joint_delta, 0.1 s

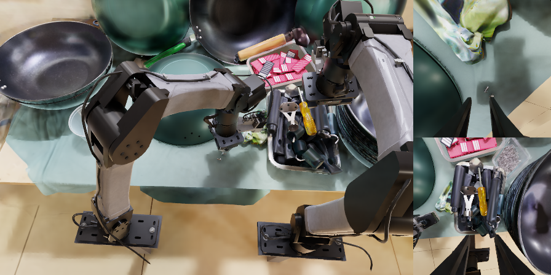R joints 1 81 81 -77 9 -5, 282 -248 208, 23 -13 -96, 5 -99 15, 43. L joints -47 111 79 -57 1 19, 244 -30 42, 0 0 -100, -92 -39 0, 32. Camera -123 -7 711, 50 4 -86, 6 -100 -1

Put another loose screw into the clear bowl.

R500500500500500500501 L491503477516498501501
